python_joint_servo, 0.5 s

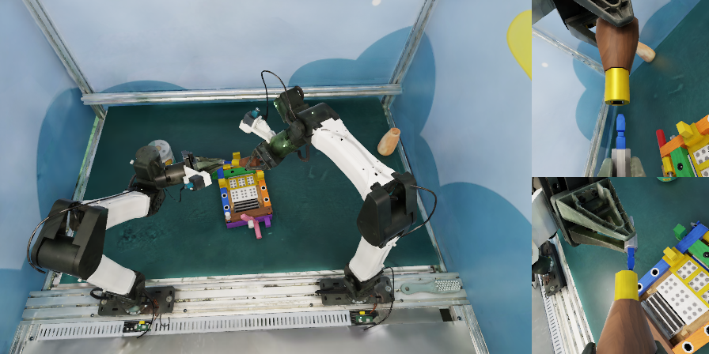R joints 28 97 93 -61 -41 -15, 289 -29 251, -3 73 -69, 78 -41 -47, 34. L joints -16 87 35 45 56 61, 318 69 216, 31 -95 -7, -56 -12 -82, 11. Camera -196 -40 946, 54 -3 -84, -5 -100 0
right.servo_j([0.493, 1.692, 1.621, -1.072, -0.714, -0.262])
right.gripper.move(0.034)
left.servo_j([-0.276, 1.519, 0.607, 0.791, 0.979, 1.065])
left.gripper.move(0.011)

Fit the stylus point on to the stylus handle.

right.servo_j([0.495, 1.694, 1.610, -1.057, -0.704, -0.259])
right.gripper.move(0.023)
left.servo_j([-0.276, 1.520, 0.607, 0.792, 0.979, 1.065])
left.gripper.move(0.000)
